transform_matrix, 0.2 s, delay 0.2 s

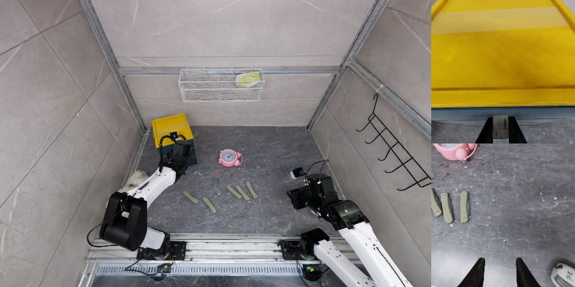R 189 -253 168, 62 17 -77, 26 -97 0, 33. L 409 267 179, 80 28 -53, 32 -95 -2, 14. Camera -135 70 875, 65 1 -76, 0 -100 -1
right matrix: 0.743 0.262 0.616 0.189 0.203 -0.965 0.165 -0.253 0.637 0.002 -0.770 0.168; gripper: 0.033
left matrix: 0.508 0.323 0.799 0.409 0.159 -0.946 0.281 0.267 0.847 -0.016 -0.532 0.179; gripper: 0.014

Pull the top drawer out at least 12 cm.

right matrix: 0.743 0.263 0.616 0.189 0.204 -0.965 0.166 -0.252 0.638 0.002 -0.770 0.168
left matrix: 0.513 0.373 0.773 0.344 0.176 -0.927 0.330 0.258 0.840 -0.033 -0.542 0.175; gripper: 0.000
